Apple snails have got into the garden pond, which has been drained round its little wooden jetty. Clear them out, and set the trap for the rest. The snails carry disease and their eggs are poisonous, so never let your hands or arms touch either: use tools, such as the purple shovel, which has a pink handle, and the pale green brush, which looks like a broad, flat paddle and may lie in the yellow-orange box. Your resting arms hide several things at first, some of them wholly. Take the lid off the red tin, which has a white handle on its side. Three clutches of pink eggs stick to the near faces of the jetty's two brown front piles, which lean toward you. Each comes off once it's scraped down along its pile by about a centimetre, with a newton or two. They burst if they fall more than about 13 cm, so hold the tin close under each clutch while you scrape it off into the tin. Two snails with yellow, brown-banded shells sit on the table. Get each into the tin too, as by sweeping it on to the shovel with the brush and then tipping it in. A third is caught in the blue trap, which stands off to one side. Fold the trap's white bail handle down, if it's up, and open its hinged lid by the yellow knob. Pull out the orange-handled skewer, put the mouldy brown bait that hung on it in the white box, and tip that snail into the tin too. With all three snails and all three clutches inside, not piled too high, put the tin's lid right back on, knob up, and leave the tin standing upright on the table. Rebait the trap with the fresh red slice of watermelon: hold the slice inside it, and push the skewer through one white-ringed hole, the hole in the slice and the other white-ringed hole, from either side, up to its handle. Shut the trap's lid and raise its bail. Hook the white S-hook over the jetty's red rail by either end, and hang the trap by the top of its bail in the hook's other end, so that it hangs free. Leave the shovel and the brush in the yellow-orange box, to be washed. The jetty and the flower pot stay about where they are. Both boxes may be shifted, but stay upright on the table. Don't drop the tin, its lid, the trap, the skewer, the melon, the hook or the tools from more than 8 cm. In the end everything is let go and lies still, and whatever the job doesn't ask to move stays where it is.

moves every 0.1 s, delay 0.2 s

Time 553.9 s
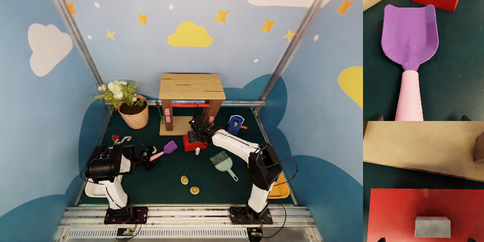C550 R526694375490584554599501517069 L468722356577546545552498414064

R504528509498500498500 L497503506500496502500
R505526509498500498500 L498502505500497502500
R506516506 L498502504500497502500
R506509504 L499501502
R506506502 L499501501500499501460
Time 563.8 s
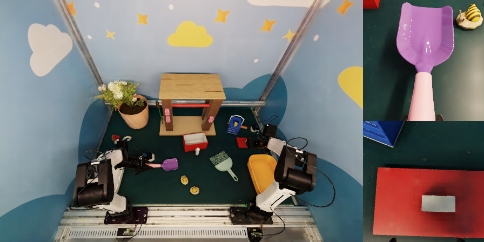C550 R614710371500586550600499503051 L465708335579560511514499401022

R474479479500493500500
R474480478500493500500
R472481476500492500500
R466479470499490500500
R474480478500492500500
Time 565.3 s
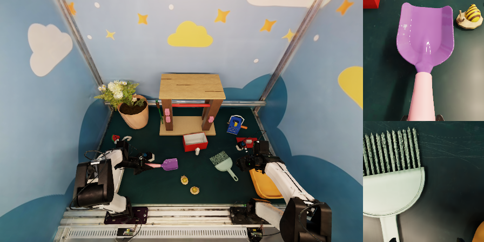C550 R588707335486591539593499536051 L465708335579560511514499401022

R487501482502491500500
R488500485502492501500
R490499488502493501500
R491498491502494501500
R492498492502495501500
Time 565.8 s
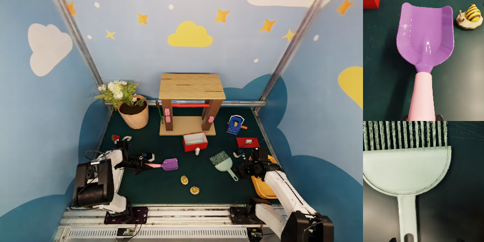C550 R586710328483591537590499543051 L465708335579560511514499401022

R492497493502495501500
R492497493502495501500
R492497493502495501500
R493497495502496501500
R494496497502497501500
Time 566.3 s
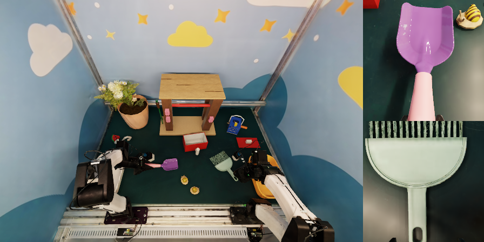C550 R585711325481591536588499547051 L465708335579560511514499401022

R495495499502498501500
R496494500502498501500
R496494500503498501500
R496494500503498501500
R496494501
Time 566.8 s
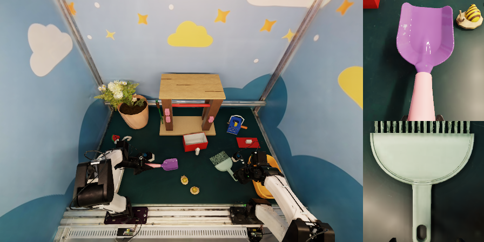C550 R584711324481592535587499549051 L465708335579560511514499401022

R497497500
hold
hold
hold
hold
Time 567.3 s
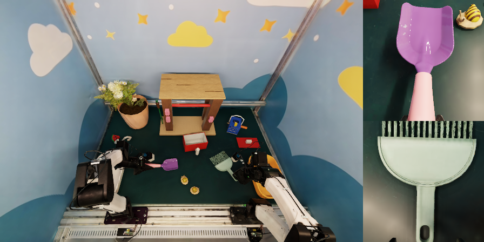C550 R583710324479591537587499550051 L465708335579560511514499401022

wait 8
R498511506
R496522510
R494533514
R495538515
R498528517502503498500
R501517519505503498500
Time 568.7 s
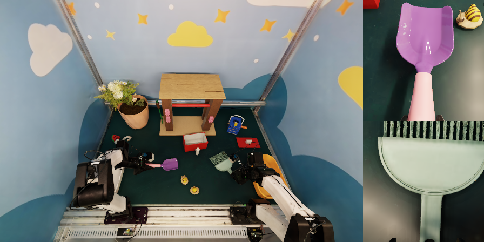C550 R580719324477592532585503552051 L465708335579560511514499401022

R503506518507503498500
R504504512505503498500
R504504505502502498500
R504505501
R504506499
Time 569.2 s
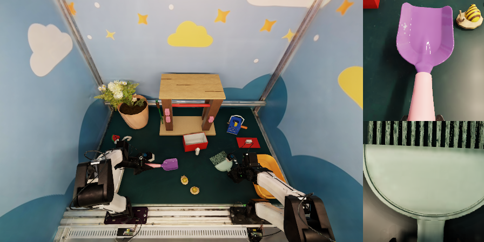C550 R579722329478590537586500552051 L465708335579560511514499401022

R504506499
R503505499
R503503499
R502501499500501500460
R501501499500501500460
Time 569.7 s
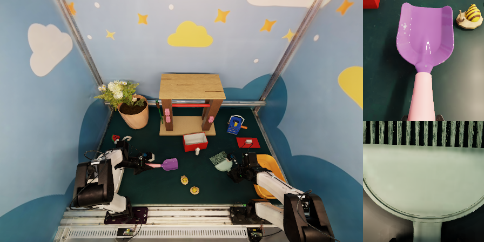C550 R580723330479591537586499551051 L465708335579560511514499401022

R501501498499501500475
R501501498499501500487
R501501498499500499487
R501501498499500499487
R501486498
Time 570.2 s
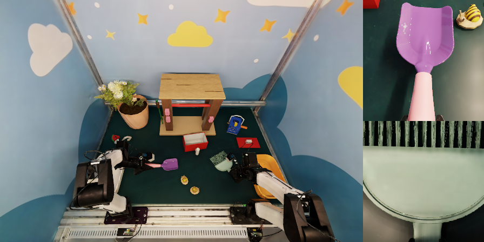C550 R580723330479590537586499550021 L465708335579560511514499401022

R501472498
R497461494499493498490
R492454494499486497490
R488461488497479495490
R486470481495475494490
R486476477494473493490
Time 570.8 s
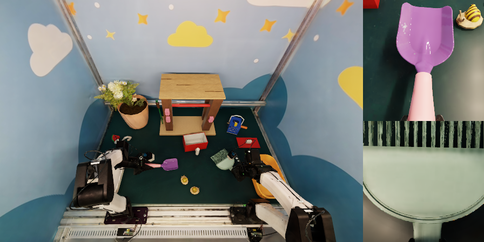C550 R580712329480591536582496557021 L465708335579560511514499401022

R487475477495472493490
R486473481496472493490
R486473484497472493490
R484477490497472494490
R483482494496472494490
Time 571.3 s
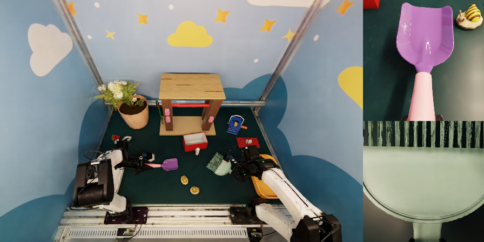C550 R575704322480595523560494580021 L465708335579560511514499401022

R480489503496473493490
R477493510497473493490
R475495517498473494490
R474496522498473494490
R481495517500481497490
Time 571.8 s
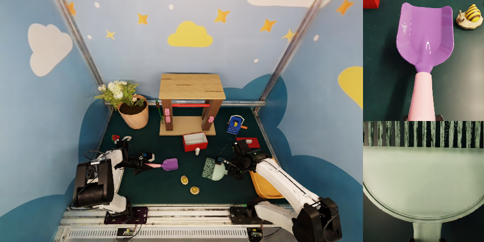C550 R568702323484598510529495596021 L465708335579560511514499401022

R482495517501482498490
R483495515501483498490
R481495517500482498490
R485495512500486499490
R488495509500488499490
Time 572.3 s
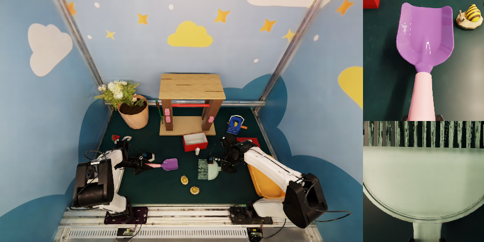C550 R561703329488599505507496600022 L465708335579560511514499401022

R489495508500489499490
R488495509499489499490
R488495507499490499490
R489495506499491499490
R490495505498491499490
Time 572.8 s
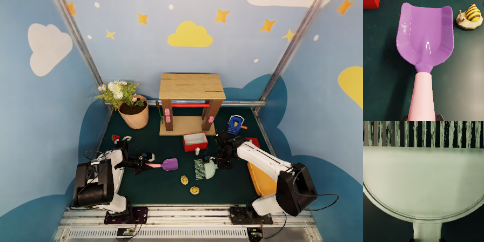C550 R558704333490599503495496600021 L465708335579560511514499401022

R490495505498491499490
R492495503498493500490
R494495500498494500490
R496495498498496501490
R496494498499497501490
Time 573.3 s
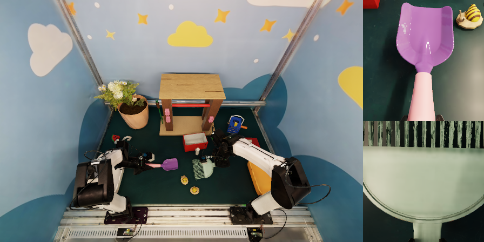C550 R556704335492600502489497599021 L465708335579560511514499401022

R496494498499497501490
R496494498499497501490
R496495499
R497497499
R498499498
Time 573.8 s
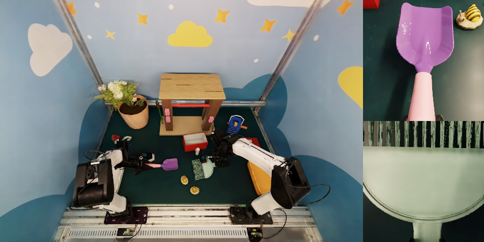C550 R555703335492600502486497599022 L465708335579560511514499401022

R499500498
R498500498
hold
hold
hold
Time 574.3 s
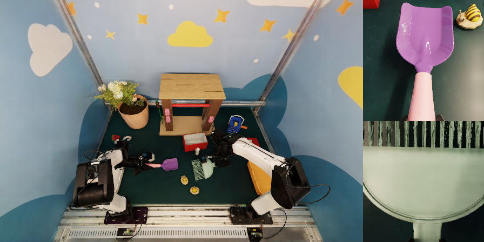C550 R555703335492600501485498599022 L465708335579560511514499401022

hold
hold
R496507500500501501490 L499498486499499505490
R493514498 L498496471497498509490
R491516498500501502490 L498496466496497510490
R492520497 L497497461494496512490
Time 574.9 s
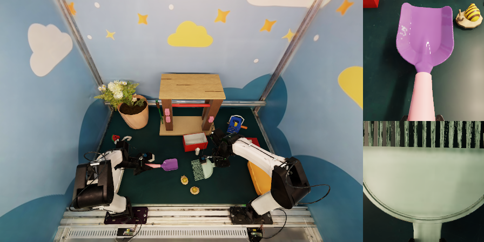C550 R554703335490600501485497599022 L465707332577563512515501401022

R492520497499502503490 L496500458491495513490
R493517498500502503490 L496501461491496513490
R495513499 L502509467490496514490
R498508500 L507518471490495515490
R499506500 L510524480491495513490
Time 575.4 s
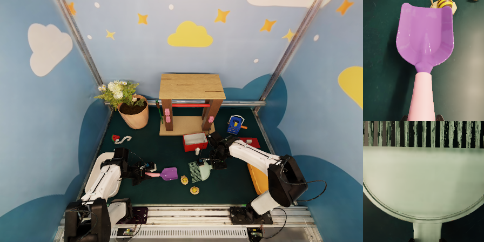C550 R551708333488599500485498599022 L466704318567573512516501401022

R500506498 L508524495494493511490
R501506497 L503516508498492508490
R501506497 L500509513500492505490
R501505498 L498504512502494503490
R501503499 L498502510502496502490
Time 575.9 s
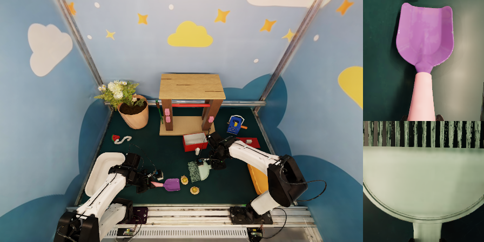C550 R551709334487599501486497599022 L470712311558581504517493402022

R494502499 L498502508502497502490
R487501498 L498502508502498502490
R482500498 L498502507502498501490
R480498500 L498502505
R480495503 L499502503
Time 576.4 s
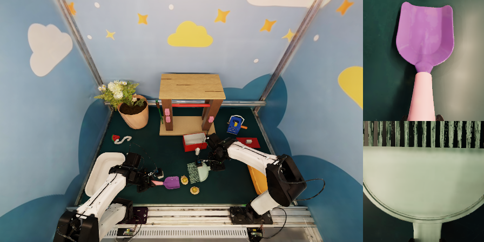C550 R548711331488599499485499599022 L470712312557582507520494402022

R479493506502502501490
R478492506503502501490
R478492505
R479490505
R480488505
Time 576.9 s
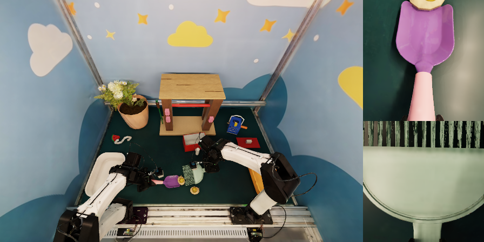C550 R540711330488599498485500599022 L470712313557582508521495402022

R480487505
R482487504
R485488503
R488490504
R493492504
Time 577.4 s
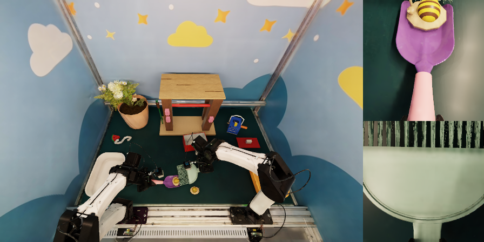C550 R532708329487599500485498599022 L470712313557582508521495402022

R496494504
R513490506 L498502499500500496490
R527485509 L496503498501500492490
R528485508 L497502499501501492490
R536481507 L498500499502502490490
